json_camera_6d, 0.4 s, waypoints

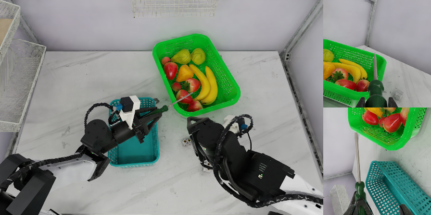R 88 54 622, -31 -40 87, 30 82 48, 46. L -17 16 668, 85 -48 23, 51 63 -58, 22. Camera 799, 1 -48 -88
{"right": {"position": [0.088, 0.054, 0.622], "rotation": [0.902, -0.411, 0.131, 0.303, 0.821, 0.484], "gripper": 0.046}, "left": {"position": [-0.017, 0.016, 0.668], "rotation": [-0.129, -0.611, -0.781, 0.512, 0.633, -0.580], "gripper": 0.022}}

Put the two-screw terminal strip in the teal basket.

{"right": {"position": [0.123, 0.077, 0.661], "rotation": [0.799, -0.595, -0.085, 0.572, 0.710, 0.411], "gripper": 0.056}, "left": {"position": [-0.075, -0.011, 0.678], "rotation": [-0.133, -0.627, -0.767, 0.609, 0.559, -0.562], "gripper": 0.000}}
